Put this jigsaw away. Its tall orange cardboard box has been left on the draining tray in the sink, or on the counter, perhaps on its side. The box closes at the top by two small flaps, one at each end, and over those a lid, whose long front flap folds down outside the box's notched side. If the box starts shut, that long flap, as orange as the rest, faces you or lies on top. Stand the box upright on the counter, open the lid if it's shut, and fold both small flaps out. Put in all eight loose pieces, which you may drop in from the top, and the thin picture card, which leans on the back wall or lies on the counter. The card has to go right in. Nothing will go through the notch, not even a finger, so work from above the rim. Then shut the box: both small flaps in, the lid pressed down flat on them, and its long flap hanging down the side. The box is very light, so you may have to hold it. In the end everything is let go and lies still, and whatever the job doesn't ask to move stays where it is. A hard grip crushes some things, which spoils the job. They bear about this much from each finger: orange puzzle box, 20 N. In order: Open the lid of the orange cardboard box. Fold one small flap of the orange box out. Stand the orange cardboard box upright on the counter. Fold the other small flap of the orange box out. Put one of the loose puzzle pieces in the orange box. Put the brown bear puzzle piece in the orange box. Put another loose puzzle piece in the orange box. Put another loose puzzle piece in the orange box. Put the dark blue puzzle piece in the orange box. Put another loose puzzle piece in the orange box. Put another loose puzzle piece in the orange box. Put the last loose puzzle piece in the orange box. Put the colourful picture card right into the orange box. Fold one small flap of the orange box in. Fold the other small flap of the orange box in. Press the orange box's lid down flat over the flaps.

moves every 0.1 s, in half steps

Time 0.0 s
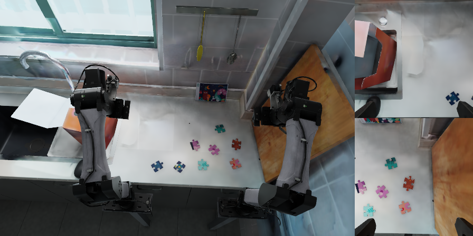C557 R591669359501589545600502495092 L444667366502588547600501493092

L478506504508490497460
L457512508517482492460
L417522516533466487460
L390518527551456483473
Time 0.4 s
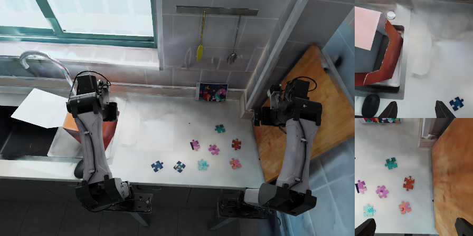C557 R591669359501589545600502495092 L438672365500588547600499503044

L373512537565450482482
L366508549570450481495
L362502552574454481500
L358498550576456480500
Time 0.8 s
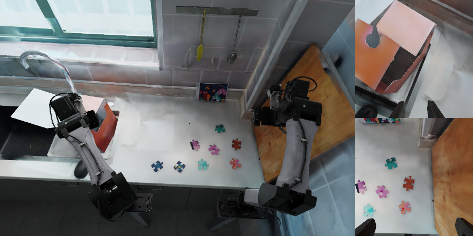C557 R591669359501589545600502495092 L415683366490577563592483535027

L355492542576458478500
L353488537576460476500
L350494529575464470500
L351502519573468467500
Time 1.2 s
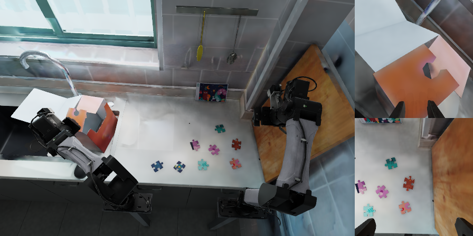C557 R591669359501589545600502495092 L388692366478556580571453553027

L354504510573474463500
L358502506573478461500
L364506503574486457500
L367512499572494453500
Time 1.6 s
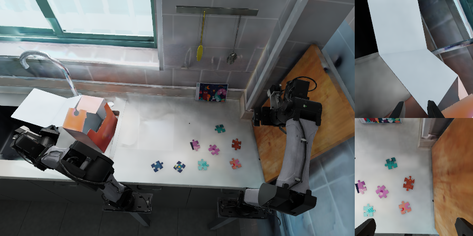C557 R591669359501589545600502495092 L366700365474540588547426548027

L375518500570504453500
L378514502568512455500
L391504511563526468500
L405506513558536476500
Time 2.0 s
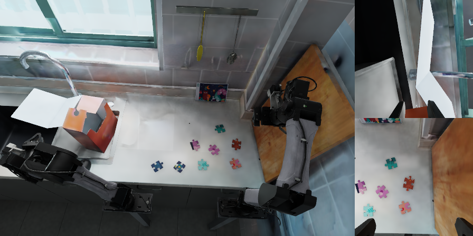C557 R591669359501589545600502495092 L343716364481518597514403520027

L438500520545546492500
L464498522534552503500
L494484519523548514500
L506476516514542521500
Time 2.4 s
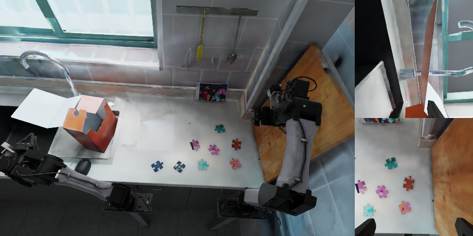C557 R591669359501589545600502495092 L334720368501500600512401500027

L517478506508528517500
L514484503503518514500
L512494501501510508500
L506502499500506504500
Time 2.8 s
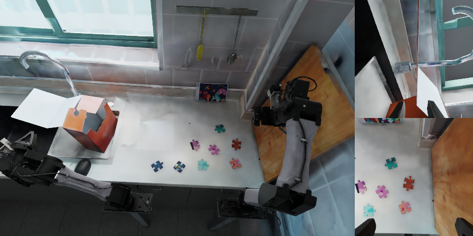C557 R591669359501589545600502495092 L335717368510498599517402496027

L502504500
hold
L500504502
hold
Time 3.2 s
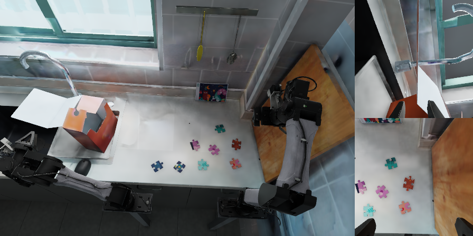C557 R591669359501589545600502495092 L336717368512498599518402496027

hold
hold
hold
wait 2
L499500514498504502490
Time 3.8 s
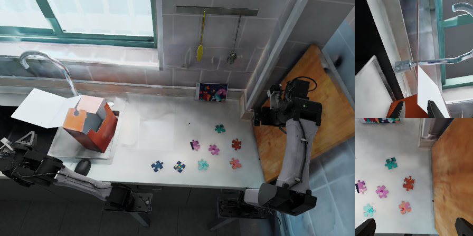C557 R591669359501589545600502495092 L336717368512498599518402496025

L499496528498508502490
L500496538498510502495
L505502548498512498500
L511510555495512494500
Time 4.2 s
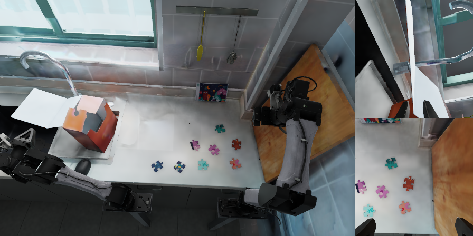C557 R591669359501589545600502495092 L335715372515498599523403494018

L513514555495510492500
L511512551495510492500
L509508549495508494500
L505508534495506494500
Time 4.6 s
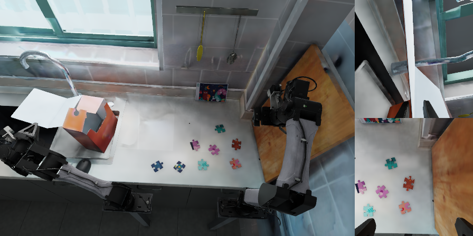C557 R591669359501589545600502495092 L336715380521499598522403494018

L504512520495502494500
L501510510497500494500
L501506506
L501504506
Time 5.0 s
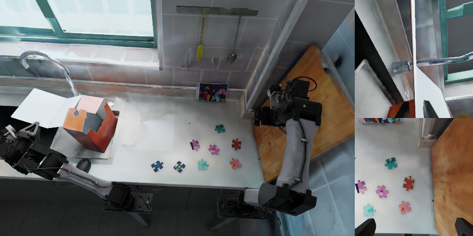C557 R591669359501589545600502495092 L337716381522500598521402495018

L501504506
L501504506
L500504504
L500502504
hold
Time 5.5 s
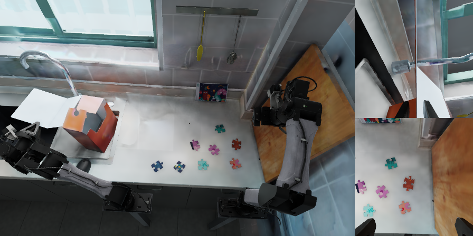C557 R591669359501589545600502495092 L337717381522500598519402495018

hold
hold
hold
L498500500500498500495
L498500500500498500495
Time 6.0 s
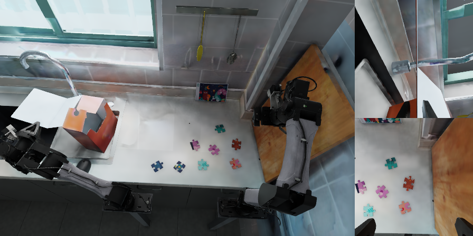C557 R591669359501589545600502495092 L337717382522500598519402496015

L498500500500500500494
L500500500500500500495
L500500500500500500495
hold
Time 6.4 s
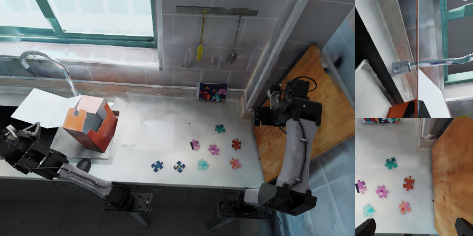C557 R591669359501589545600502495092 L337717382521500598519402496005

hold
hold
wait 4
L502494500503500512500
L504488500506500523500
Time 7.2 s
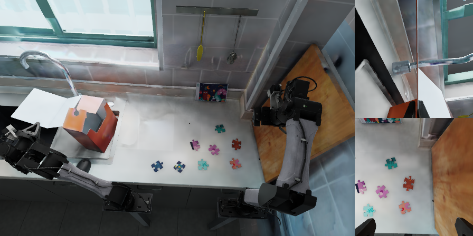C557 R591669359501589545600502495092 L337717382521500598521402495004

L506482499508500535500
L508478497510500543500
L510474497511500547500
L512468497511500549500
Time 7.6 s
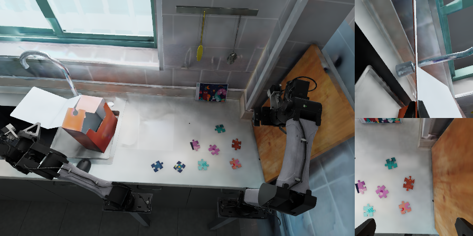C557 R591669359501589545600502495092 L337717382521500598534406493004

L514460497513500551500
L514452497513500553500
L516442496514500557500
L518436496516500561500
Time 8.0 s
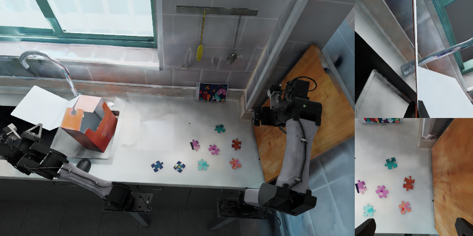C557 R591669359501589545600502495092 L339718381521500598551415489004

L518430496516500563500
L516430496516500563500
L518434496516500561500
L520434496516502561500
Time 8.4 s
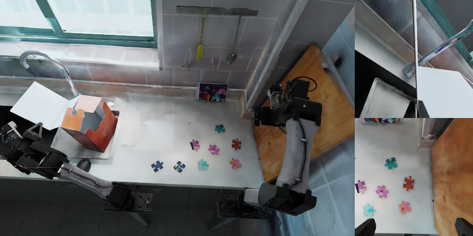C557 R591669359501589545600502495092 L340716381521500598568429485004

L522430494517502569500
L523426494520500576500
L525418493520502582500
L523414494522502584500
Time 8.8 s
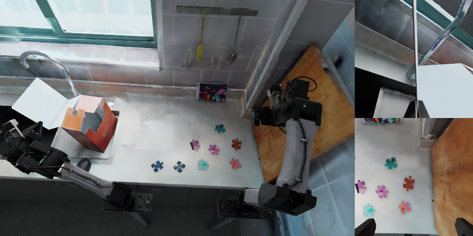C557 R591669359501589545600502495092 L342712380522500598583448481004

L523406494523502586500
L523400494521502586500
L527392493520502584500
L529386493520502582500
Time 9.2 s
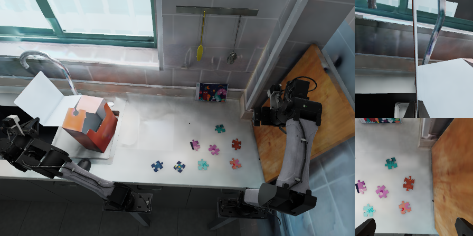C557 R591669359501589545600502495092 L343703380522499598596484478004

L533390491518502577500
L537398490515502571500
L545402488514502565500
L551404487514502561500
